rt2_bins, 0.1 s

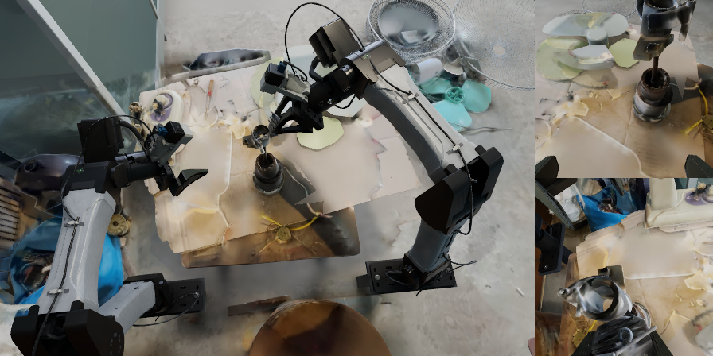R 323 -8 249, -11 76 -63, 96 -9 -28, 38. L 282 179 213, 33 -79 -52, -92 -39 1, 91. Camera -18 37 894, 32 -2 -95, -9 -100 -2

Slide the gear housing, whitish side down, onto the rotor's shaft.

0 129 128 125 127 129 128 255 128 128 128 128 128 128 1
